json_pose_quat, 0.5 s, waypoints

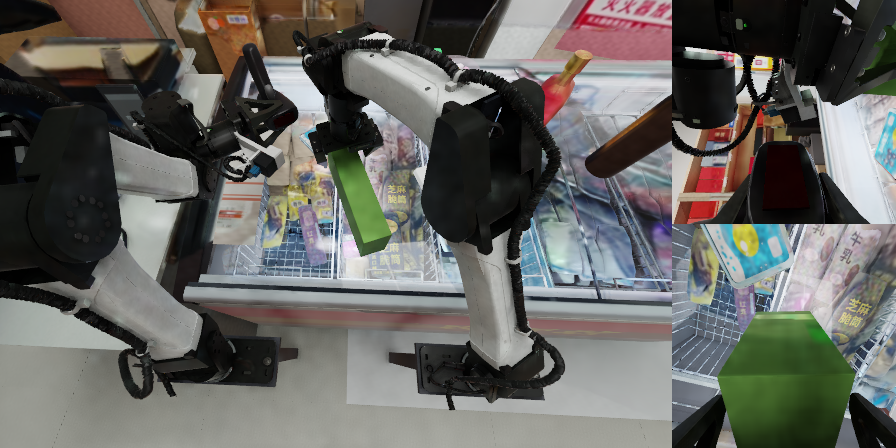R 407 14 73, 10 -1 -100, 33 -94 4, 90. L 428 144 165, 57 -82 -4, -6 1 -100, 43. Camera 23 10 545, 42 3 -90, 4 -100 -2
{"right": {"position": [0.407, 0.014, 0.073], "rotation": [0.011, 0.984, 0.169, 0.048], "gripper": 0.090}, "left": {"position": [0.428, 0.144, 0.165], "rotation": [0.192, -0.231, 0.683, -0.666], "gripper": 0.043}}

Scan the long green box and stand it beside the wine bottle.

{"right": {"position": [0.420, 0.019, 0.034], "rotation": [0.003, 0.983, 0.169, 0.065], "gripper": 0.091}, "left": {"rotation": [0.193, -0.231, 0.682, -0.666], "gripper": 0.020}}
